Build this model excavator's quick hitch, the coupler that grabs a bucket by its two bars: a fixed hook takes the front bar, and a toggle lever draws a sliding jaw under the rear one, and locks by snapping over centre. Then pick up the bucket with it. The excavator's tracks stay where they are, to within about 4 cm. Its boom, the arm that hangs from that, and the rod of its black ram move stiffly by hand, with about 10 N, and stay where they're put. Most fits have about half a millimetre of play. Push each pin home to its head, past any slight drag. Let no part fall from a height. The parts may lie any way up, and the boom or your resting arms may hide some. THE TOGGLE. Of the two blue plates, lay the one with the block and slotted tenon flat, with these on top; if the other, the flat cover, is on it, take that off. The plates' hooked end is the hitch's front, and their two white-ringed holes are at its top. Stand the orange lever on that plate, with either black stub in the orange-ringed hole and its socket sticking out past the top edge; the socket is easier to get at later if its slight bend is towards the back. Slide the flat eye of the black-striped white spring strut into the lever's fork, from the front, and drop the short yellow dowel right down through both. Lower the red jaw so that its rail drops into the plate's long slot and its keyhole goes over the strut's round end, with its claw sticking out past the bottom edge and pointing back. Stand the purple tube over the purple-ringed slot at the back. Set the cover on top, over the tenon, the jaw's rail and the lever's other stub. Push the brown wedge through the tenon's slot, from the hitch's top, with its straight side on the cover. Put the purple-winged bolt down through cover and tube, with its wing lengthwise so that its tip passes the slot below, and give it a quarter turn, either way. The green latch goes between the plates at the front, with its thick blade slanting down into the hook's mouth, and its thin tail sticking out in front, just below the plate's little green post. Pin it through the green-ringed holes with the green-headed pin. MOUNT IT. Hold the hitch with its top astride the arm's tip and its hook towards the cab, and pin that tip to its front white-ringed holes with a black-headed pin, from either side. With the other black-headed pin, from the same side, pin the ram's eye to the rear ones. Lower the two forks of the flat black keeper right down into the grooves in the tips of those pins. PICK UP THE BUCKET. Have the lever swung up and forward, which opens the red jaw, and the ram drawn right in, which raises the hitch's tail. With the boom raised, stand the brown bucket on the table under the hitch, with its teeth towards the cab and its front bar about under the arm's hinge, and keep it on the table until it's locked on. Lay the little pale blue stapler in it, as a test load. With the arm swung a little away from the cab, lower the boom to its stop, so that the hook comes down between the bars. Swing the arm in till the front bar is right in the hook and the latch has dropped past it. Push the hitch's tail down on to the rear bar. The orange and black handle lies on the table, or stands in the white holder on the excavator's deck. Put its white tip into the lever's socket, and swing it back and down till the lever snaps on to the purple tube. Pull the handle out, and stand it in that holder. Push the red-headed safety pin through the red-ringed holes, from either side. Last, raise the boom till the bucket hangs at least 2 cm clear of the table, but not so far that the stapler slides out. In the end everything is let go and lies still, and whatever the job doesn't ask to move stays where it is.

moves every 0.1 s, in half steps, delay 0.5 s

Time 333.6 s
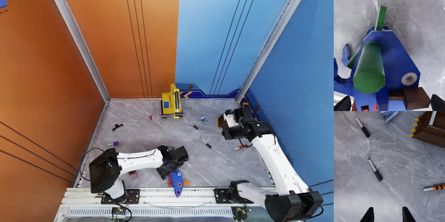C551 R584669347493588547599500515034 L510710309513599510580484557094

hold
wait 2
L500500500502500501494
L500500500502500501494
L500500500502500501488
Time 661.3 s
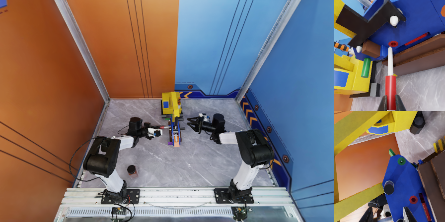C551 R535684378410513541502596473036 L491696372579537549508573432012

L495512497495498502490
L496512500495496502490
L495510502495496502490
L494508504496496503490
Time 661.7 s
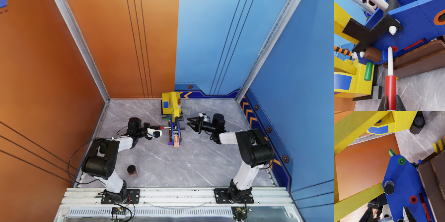C551 R535684378410513541502596473036 L491694370581535547506575434012

L496506505
L495502506
L497500507
L497500507
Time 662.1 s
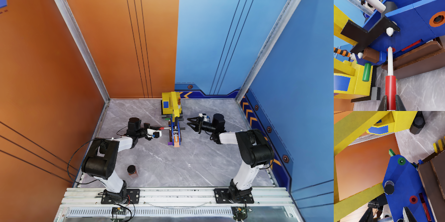C551 R535684378410513541502596473036 L491694369582535546506574433012

L497500507
L497500507
L497498505
L500498504
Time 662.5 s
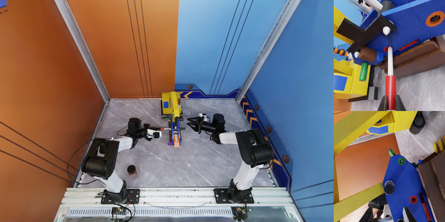C551 R535684378410513541502596473036 L491695369581536545506573432012

hold
hold
hold
hold
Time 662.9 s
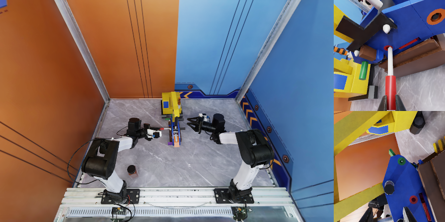C551 R535684378410513541502596473036 L491695369581537546506573432012

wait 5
L500496504
L500496504
L500498504
hold
hold
hold
L498504499
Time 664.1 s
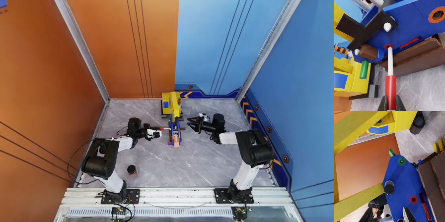C551 R535684378410513541502596473036 L490695369580537547506573432012

L496506498
L499506497
L500506496
L499506497
L500506496
L500506496
L500506496
L500506496
L500506496
L500506496
L499504497
L501504498
L499502497
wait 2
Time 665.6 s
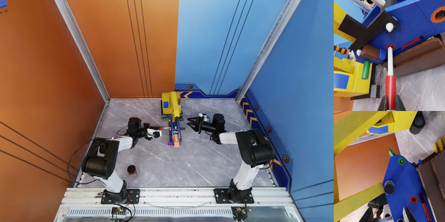C551 R535684378410513541502596473036 L491695370580536547506574433012

hold
L502502501
L504502502
L505504504
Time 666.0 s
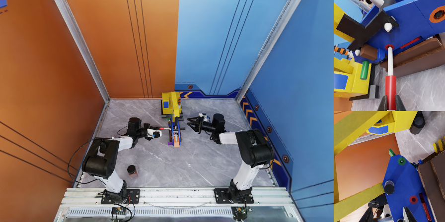C551 R535684378410513541502596473036 L491695370581536546506574433012

L507504503
L509502504
L511500505
L511498505
L511498505
L511498505
L508498506
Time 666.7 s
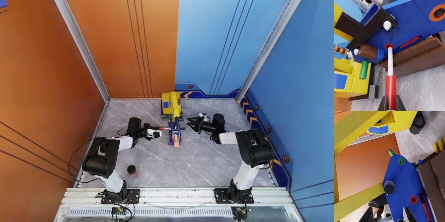C551 R535684378410513541502596473036 L491696370581536546506574432012

L508498506
L508498506
L507498503
L507498499
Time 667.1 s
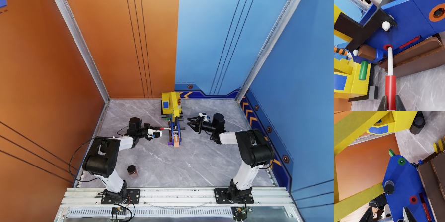C551 R535684378410513541502596473036 L491696370581536546505574433012

L504496497
L500494496
L498494499
L497494501
L497494505
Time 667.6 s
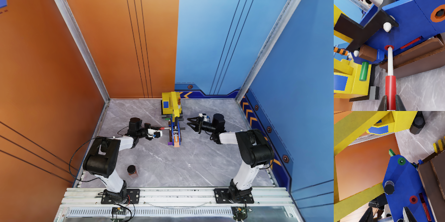C551 R535684378410513541502596473036 L492696370581536547506574433012

L497496507
L497498510
L497502510
L496504509
L495508506
L494508504
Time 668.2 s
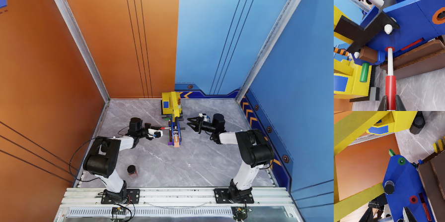C551 R535684378410513541502596473036 L492696371581536547506574433012

L494510499
L495508497
L495506493
L495504493
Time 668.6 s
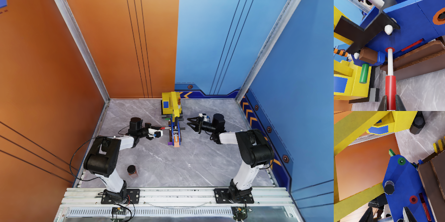C551 R535684378410513541502596473036 L492696371581536546506574433012

L494500490
L493498492
L492494494
L493494497
L493492501
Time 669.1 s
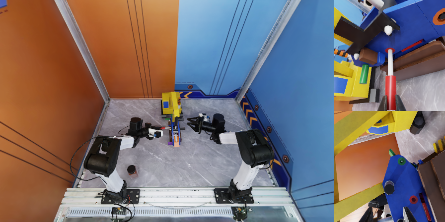C551 R535684378410513541502596473036 L493696371581535546506574433012

L495496502
L498498504
L496498503
L496498503
L496498503
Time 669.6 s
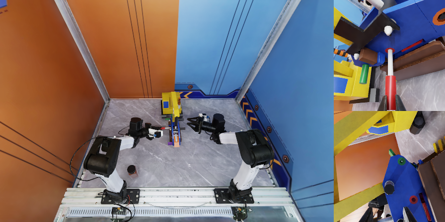C551 R535684378410513541502596473036 L493696371581535546506574433012

L496496503
L496496503
L496498503
L496498503
L496498503
L496498503
L497498501
L496498503
hold
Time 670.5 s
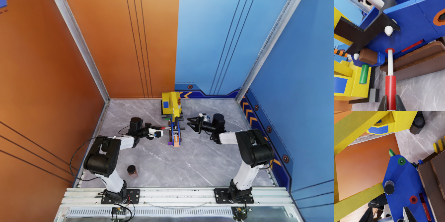C551 R535684378410513541502596473036 L493696371581536546506574433012

hold
hold
L501498503
L503498504
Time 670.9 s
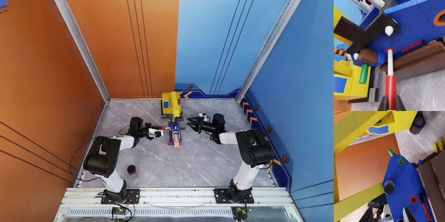C551 R535684378410513541502596473036 L493696371581537546506573432012

L505498503
L507498503
L507498503
L505498503
L503498504
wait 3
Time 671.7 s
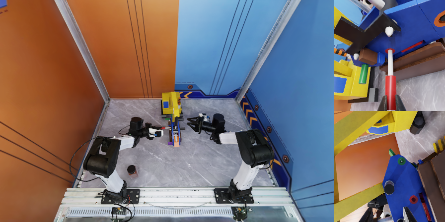C551 R535684378410513541502596473036 L493696371581537546506573432012

hold
L505496498502500501507
L507492495501502503500
L510490494500504500500
L511490492501506498500
L519488489502508496500
L527486486502510496500
L528484487503510495500
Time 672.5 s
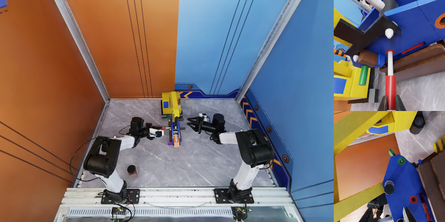C551 R535684378410513541502596473036 L494696371580537547506573432013

L528486489503510495500
L528486489503510495500
L529486490503510495500
L532486489503512495500
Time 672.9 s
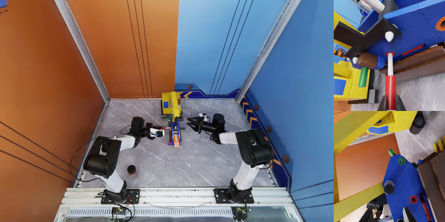C551 R535684378410513541502596473036 L495695371580538547505573432013

L532486489503512493500
L532486489503512493500
L534486490503512493500
L534486490503512493500
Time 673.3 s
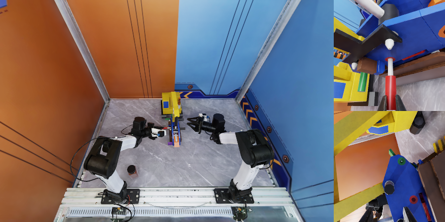C551 R535684378410513541502596473036 L497695371579539547505573432013

L536484490503512493500
L536484490504514491500
L536484490504514491500
L536484490504514491500
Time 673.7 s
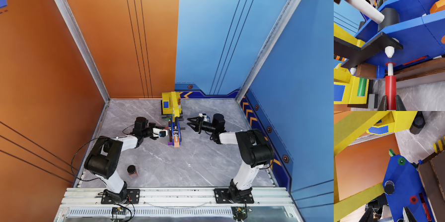C551 R535684378410513541502596473036 L499695371579539548505573432013

L536484490504514491500
L531484491504514491500
L529484490506514492500
L529484490505514494500
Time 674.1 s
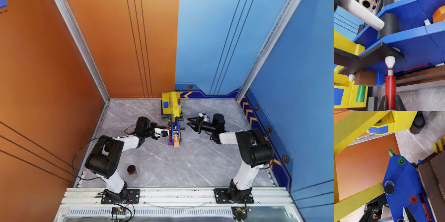C551 R535684378410513541502596473036 L501695371578539548505573432013

L529484490505514494500
L526484488505514494500
L523484489505514494500
L523484489505512494500
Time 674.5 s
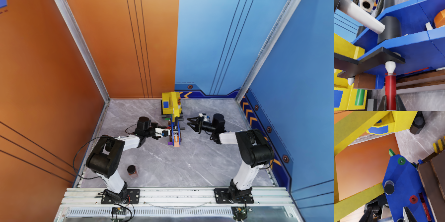C551 R535684378410513541502596473036 L502695371579539548506572431013

L523484489505512494500
L520484490505512494500
L520484490505512494500
L520484490505512494500
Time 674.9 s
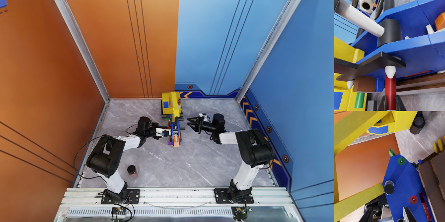C551 R535684378410513541502596473036 L503695371579539548505572431013

L520484490505512494500
L520484490505512494500
L520484490505512494500
L520484490505512494500
L520484490505512494500
L514490494502508496490
L506498496501502498490
L503498499
L500498500500500500490
L500498500500500500516
L500498500500500500516
L500498500500500500513
L491506500
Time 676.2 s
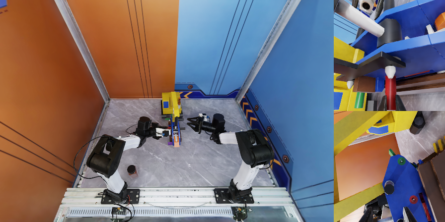C551 R535684378410513541502596473036 L503695371579539548505572431012

L489510499
L489510499
R493494510508506502500 L486510489495500502500
R489486519516510503500 L481510480492504503500
R472494522519512502500 L459504456482504500500
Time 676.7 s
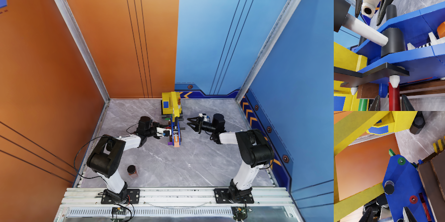C551 R535684378410513541502596473036 L504694371580538547505574433027

R455508520516510503500 L440498436473504496500
R449514518510506503500 L424486423454498485500
R455510520505504503500 L419482423436494471500
R467494522505504503500 L422484418420490464500
R472486522507502503500 L426488409410488457500
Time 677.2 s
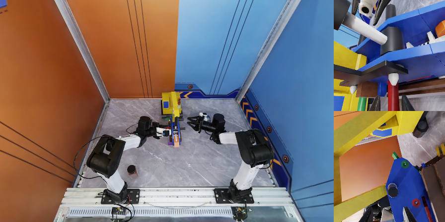C551 R535683380411511544501597477036 L503694371580538546505572431027

R480488515505502503500 L437486405412488453500
R485494508 L445482407416488453500
R491498505 L457484419430490457500
R492498503 L467488431440492462500
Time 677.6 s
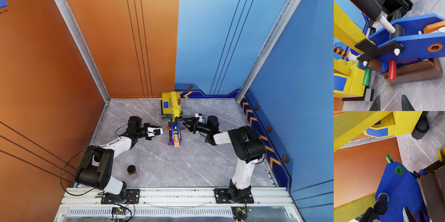C551 R528687381412511545501598480036 L491687364582538544514560421027

R492498503 L479498446455496474500
R492498503 L487506458467498482500
R493498501 L496512467477500489500
R496496503 L499512475484502492500
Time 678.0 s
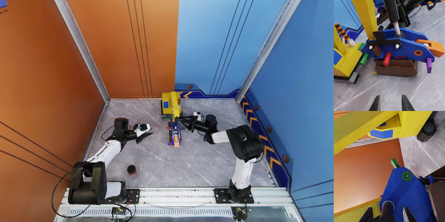C551 R525686383412509546501598482036 L479680355585533541533527409027

R499496502 L501514479487502494500
R499496502 L502516481487502496500
L502516483488502497500
L502516483488502497500
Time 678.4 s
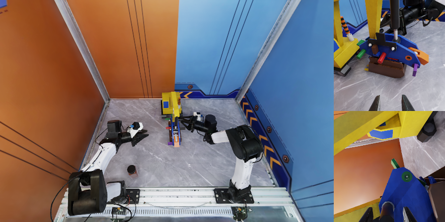C551 R525686383412509546501598482036 L475677350587530540539509408027

L501514485491502496500
L501510489495502497500
L501504494
hold
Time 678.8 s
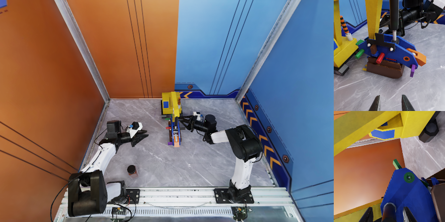C551 R525685383412508547500598482036 L475676349587529539539505408027

hold
hold
hold
R500500500500498500464
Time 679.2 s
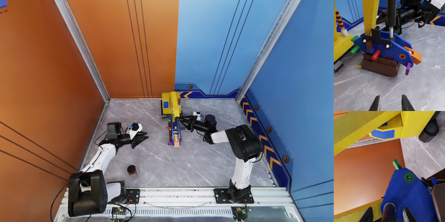C551 R525685383412508547500598482036 L475678348588529537539500408027

R500502500500498500464
R500502500500498500485
R500500500500500500487
R500500500500500500487
R502500501500500500487
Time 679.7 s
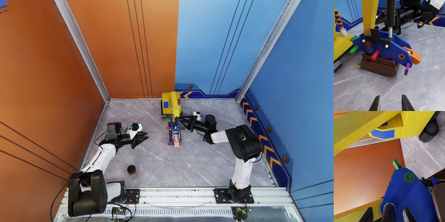C551 R524685383412508547500598482026 L475678347588529537538499408027

R501462503515500505490
R499422506531500510490
R500386504544500515490
R500350504559502520490
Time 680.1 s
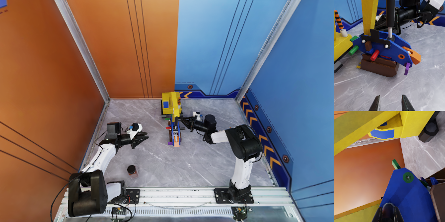C551 R524685383412508547500598482014 L475678347588529537538500408027

R503318499571502523490
R504288495585502527490
R507264490594502532490
R508238484603502536490
R510216480608502539490
R511192477614502539490
R513184477614502539490
R513178477612500540490
R512174475610500539490
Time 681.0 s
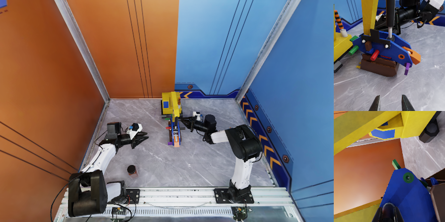C551 R524685383412508546500599484014 L475678347588529537538500408027

R514172471610502539490
R515172469608502539490
R516176466604502537490
R518180462603502536490
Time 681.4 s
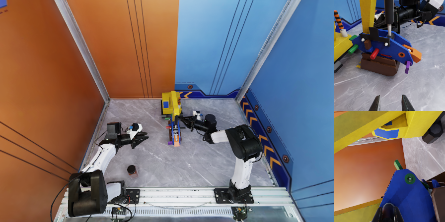C551 R524683384411506546500599486014 L475678347588529537538500408027

R517182459600502537490
R517192455598500536490
R517198451598500536490
R518204449598500536490
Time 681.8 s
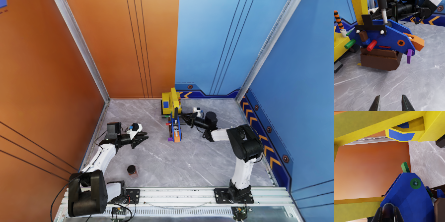C551 R524677386411502546498600492014 L475678347588529537538500408027

R519206447598500536490
R515254460579500529490
R508304475558500523490
R504362482537500516490
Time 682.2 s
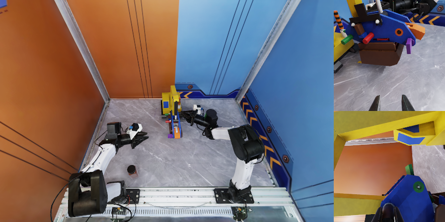C551 R524674388412501547498600494014 L475678347588529537538500408027

R501418489517500510490
R503474490496500503490
R503530488478500496490
R502528487480500495490
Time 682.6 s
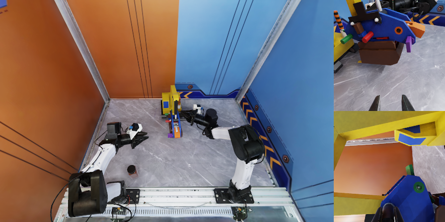C551 R524673388412502547498600494014 L475678347588529537538500408027

R502524487484500497490
R502524487485500495490
R502524487487500496490
R502524487487500496490
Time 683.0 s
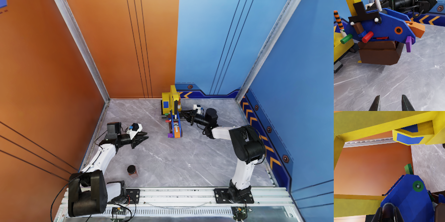C551 R524673388412503547498599490014 L475678347588529537538500408027

R502522487487500496490
R501522489487500496490
R501522489488500497490
R501522489492498498490
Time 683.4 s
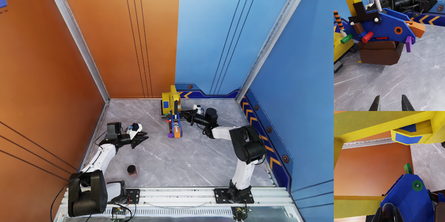C551 R524673388412504547498599488014 L475678347588529537538500408027

R501522489495498497490
R501522489495498497490
R500520491495498497490
R500522491495496497490
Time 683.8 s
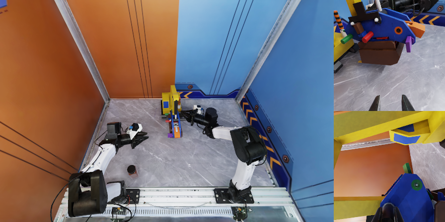C551 R524673388412506548499599486014 L475678347588529537538500408027

R500520491495496497490
R500520491495496497490
R500520491495496497490
R500520491495496497490
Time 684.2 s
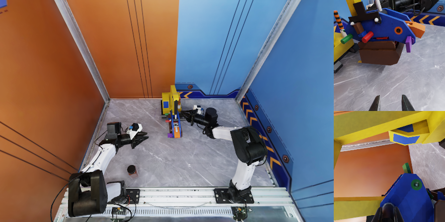C551 R524673388413506548499599485014 L475678347588529537538500408027

R500520491495496497490
R500520491495496497490
R501514494496498498490
R501508498498500499490
R500504500
R499498502500500500490
R499498502500500500521
R500498500500500500521
R500498500500500500518
R499490502
R498482504507500503500
R497480505507500503500
R506480496508498502500
R514478489508496502500
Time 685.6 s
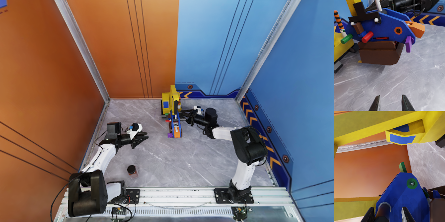C551 R524675388413508548499598482033 L475678347588529537538500408027

R538480476506494501500
R559484466504494500500
R585480474
R597478482504502500500
R579480492504502500500
R558488495505502498500
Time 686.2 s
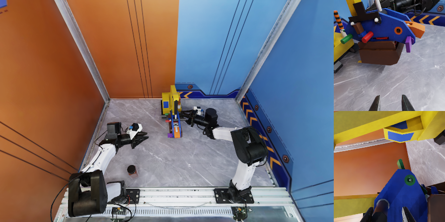C551 R524675386412508547500598482034 L475678347588529537538500408027

R529498496
R514506498
R507508499
R508506502
